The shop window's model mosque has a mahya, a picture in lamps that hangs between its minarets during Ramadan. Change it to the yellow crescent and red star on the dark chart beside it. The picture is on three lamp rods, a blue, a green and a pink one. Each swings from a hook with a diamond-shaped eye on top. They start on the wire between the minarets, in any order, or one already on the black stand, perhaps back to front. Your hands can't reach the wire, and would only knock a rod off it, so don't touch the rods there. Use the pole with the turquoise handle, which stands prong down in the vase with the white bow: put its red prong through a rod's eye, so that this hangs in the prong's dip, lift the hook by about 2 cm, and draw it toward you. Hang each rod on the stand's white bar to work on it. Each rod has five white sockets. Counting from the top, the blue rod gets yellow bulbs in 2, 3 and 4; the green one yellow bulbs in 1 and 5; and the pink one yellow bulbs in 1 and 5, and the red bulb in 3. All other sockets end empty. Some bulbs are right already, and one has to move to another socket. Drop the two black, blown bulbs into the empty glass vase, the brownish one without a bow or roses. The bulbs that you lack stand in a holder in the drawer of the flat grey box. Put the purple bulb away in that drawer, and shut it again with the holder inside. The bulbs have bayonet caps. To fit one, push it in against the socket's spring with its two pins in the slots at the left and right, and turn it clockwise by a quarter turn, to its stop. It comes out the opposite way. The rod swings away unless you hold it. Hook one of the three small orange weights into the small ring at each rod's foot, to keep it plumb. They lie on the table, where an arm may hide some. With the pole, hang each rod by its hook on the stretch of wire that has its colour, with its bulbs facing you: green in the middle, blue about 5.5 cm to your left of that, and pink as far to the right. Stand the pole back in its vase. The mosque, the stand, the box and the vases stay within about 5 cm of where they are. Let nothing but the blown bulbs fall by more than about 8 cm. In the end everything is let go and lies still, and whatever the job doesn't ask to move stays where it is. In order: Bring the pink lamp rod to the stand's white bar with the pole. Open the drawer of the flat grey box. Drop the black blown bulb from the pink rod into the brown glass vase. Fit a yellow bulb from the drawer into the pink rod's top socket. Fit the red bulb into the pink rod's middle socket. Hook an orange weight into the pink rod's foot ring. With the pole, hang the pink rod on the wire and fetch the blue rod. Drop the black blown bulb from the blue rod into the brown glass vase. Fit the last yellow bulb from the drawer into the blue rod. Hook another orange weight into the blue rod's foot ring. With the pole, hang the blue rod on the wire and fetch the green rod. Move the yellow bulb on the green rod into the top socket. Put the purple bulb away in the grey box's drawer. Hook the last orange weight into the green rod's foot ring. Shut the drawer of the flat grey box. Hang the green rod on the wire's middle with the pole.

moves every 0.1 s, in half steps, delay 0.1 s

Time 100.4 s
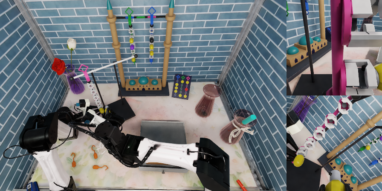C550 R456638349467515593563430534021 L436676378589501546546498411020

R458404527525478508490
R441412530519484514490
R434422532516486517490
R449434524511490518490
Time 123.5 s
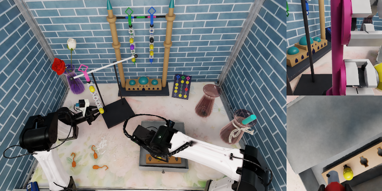C550 R511676323510590543586514451022 L435676378589500546546498411020

R452456542538466470490
R445456542538466470490
R441454543540466470490
R441454543540466470490
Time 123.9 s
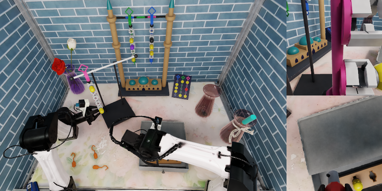C550 R504671327512580559595508469022 L435676378589500546546498411020

R439452542540466472490
R437450543542466473490
R433446542542466473490
R429446541542466473490
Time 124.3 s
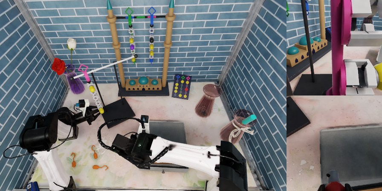C550 R495667332511567573599498488022 L435676378589500546546498411020

R427444541543466475490
R425442540543466475490
R425440540545466476490
R426444536543468475490
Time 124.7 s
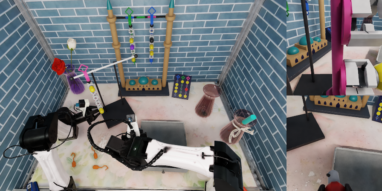C550 R486661336503553585599487505022 L435676378589500546546498411020

R429450533544468474490
R430448531543468475490
R432448530543468475490
R432442530542468477490
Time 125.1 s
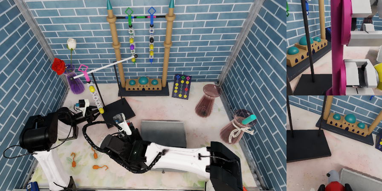C550 R477656340493537593594471519022 L435676378589500546546498411020

R433440528542468477490
R435444528542468479490
R434450526542466479490
R432452525540464479490
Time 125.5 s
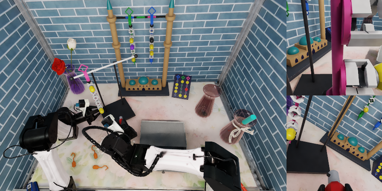C550 R469652343482522596584453526022 L435676378589500546546498411020

R434452526540462479490
R434452526539462481490
R436458526534466483490
R437466527532468485490
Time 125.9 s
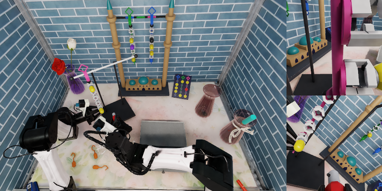C550 R462649347470511595571436530022 L435676378589500546546498411020

R431470529524474491490
R423464533520478498490
R414452536517484507490
R419450534514486510490
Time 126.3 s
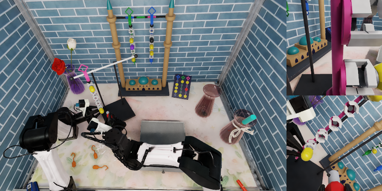C550 R453652351462509592559426532022 L435676378589500546546498411020

R439456528511490512490
R454464528509490511490
R463470533507492511490
R464472535505494510490
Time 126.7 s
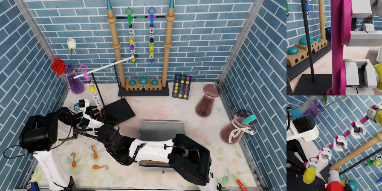C550 R445649355459506591560426531022 L435676378589500546546498411020

R471474527505494510490
R477474522505494510490
R479472521505494510490
R478470523507494511490
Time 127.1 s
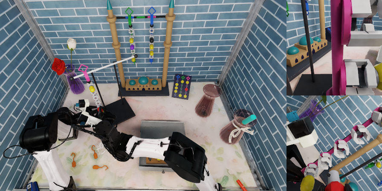C550 R443649359460506591560426531022 L435676378589500546546498411020

R480470525507494512490
R480470525507496512490
R480470523507496512490
R482468518507494512490
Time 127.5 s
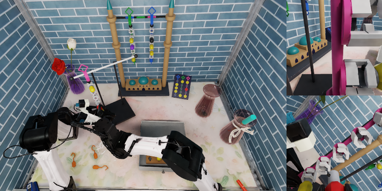C550 R442649361460505592560426530022 L435676378589500546546498411020

R485470514505494510490
R486470510505494510490
R485470508505494510490
R485472508505494510490
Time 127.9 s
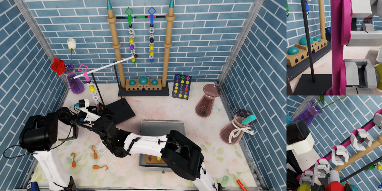C550 R441649363460505592561426530022 L435676378589500546546498411020

R485472508507494511490
R489476507505496510490
R494482505506496508490
R498486501504498507490
